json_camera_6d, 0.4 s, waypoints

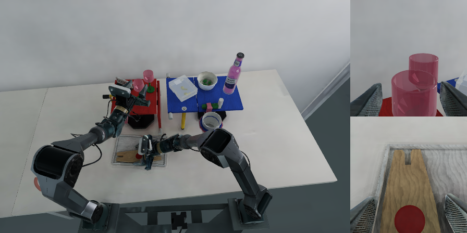R -177 179 949, -84 32 44, -3 -84 54, 78. L -155 -129 852, 35 -79 51, 94 30 -18, 65. Camera 916, 1 -54 -84
{"right": {"position": [-0.177, 0.179, 0.949], "rotation": [-0.544, -0.445, -0.711, -0.027, -0.838, 0.545], "gripper": 0.078}, "left": {"position": [-0.155, -0.129, 0.852], "rotation": [0.009, -0.543, -0.840, 0.937, 0.297, -0.182], "gripper": 0.065}}

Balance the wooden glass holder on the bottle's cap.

{"right": {"position": [-0.176, 0.180, 0.951], "rotation": [-0.553, -0.438, -0.709, -0.028, -0.841, 0.541], "gripper": 0.075}, "left": {"position": [-0.154, -0.129, 0.851], "rotation": [0.008, -0.543, -0.840, 0.937, 0.298, -0.183], "gripper": 0.061}}
